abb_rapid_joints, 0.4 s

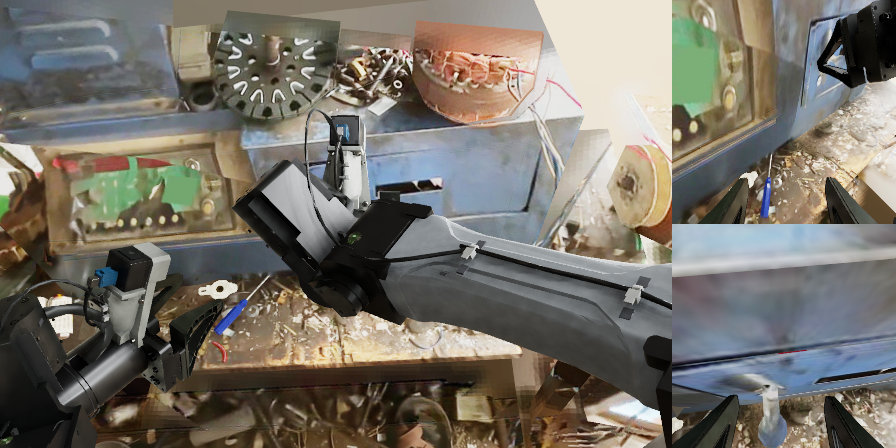R joints 35 91 65 -27 44 42, 383 -97 185, 76 -31 -57, -37 -93 1, 61. L joints -1 75 32 14 48 21, 334 98 173, 58 -75 -32, -79 -61 1, 57. Camera 3 -2 712, 56 -11 -82, -29 -95 -8
T_ROB_R: MoveAbsJ [35.4,91.0,65.1,-27.1,44.0,41.9], vmax, fine, tool0;
T_ROB_R: g_MoveTo 61.4;
T_ROB_L: MoveAbsJ [-1.4,74.9,32.3,14.2,47.7,21.2], vmax, fine, tool0;
T_ROB_L: g_MoveTo 57.2;

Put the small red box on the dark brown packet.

T_ROB_R: MoveAbsJ [35.6,90.7,64.9,-26.8,43.1,41.1], vmax, fine, tool0;
T_ROB_R: g_MoveTo 61.6;
T_ROB_L: g_MoveTo 57.0;
